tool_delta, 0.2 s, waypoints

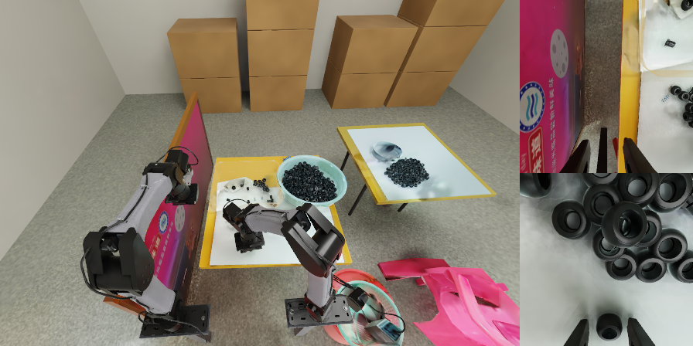R -41 813 349, -1 100 6, 97 0 23, 34. L -267 660 465, -2 96 29, 100 0 5, 30. Camera 831, 0 74 68, 100 0 0

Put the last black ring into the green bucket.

R500500500500499500495 L500500500500500500501
